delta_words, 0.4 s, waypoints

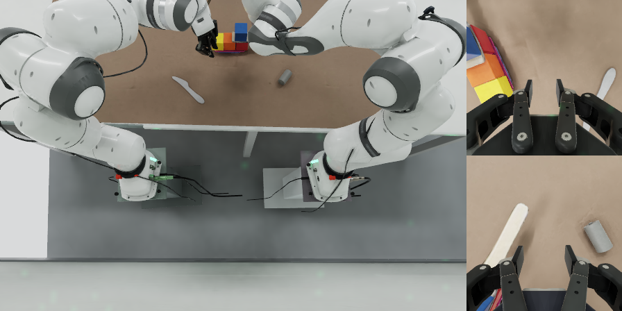R 164 910 662, 32 94 14, 42 0 -91, 56. L -70 899 620, 23 97 -10, -38 -1 -93, 36. Camera 1028, 1 97 22, 100 -1 0

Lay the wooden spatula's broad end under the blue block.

R right 20 down 5 near 30 tipaway 5 ccw 11 tipright 8 close 1 L left 50 down 30 near 50 tipaway 4 cw 10 tipleft 7 close 1
